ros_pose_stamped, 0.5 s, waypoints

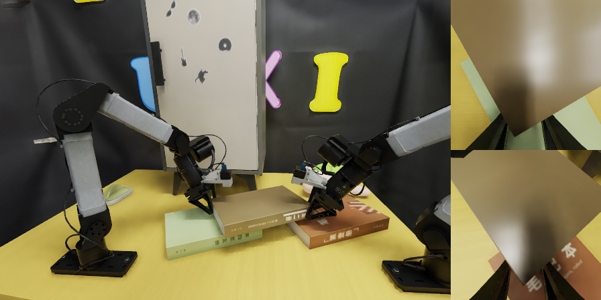R 153 -170 72, 16 58 -80, 96 -27 0, 46. L 177 122 70, -9 -46 -88, -99 11 4, 45. Camera -411 -2 414, 96 12 -26, 11 -99 -5
right_pose: {position: {x: 0.1533, y: -0.1702, z: 0.0720}, orientation: {x: -0.755, y: -0.572, z: -0.255, w: 0.194}}
right_gripper: {position: 0.0461}
left_pose: {position: {x: 0.1768, y: 0.1217, z: 0.0704}, orientation: {x: 0.650, y: -0.721, z: 0.145, w: 0.192}}
left_gripper: {position: 0.0450}

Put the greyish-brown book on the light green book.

right_pose: {position: {x: 0.1415, y: -0.0791, z: 0.1071}, orientation: {x: -0.731, y: -0.572, z: -0.286, w: 0.238}}
right_gripper: {position: 0.0441}
left_pose: {position: {x: 0.1636, y: 0.1635, z: 0.1068}, orientation: {x: 0.610, y: -0.722, z: 0.211, w: 0.249}}
left_gripper: {position: 0.0438}
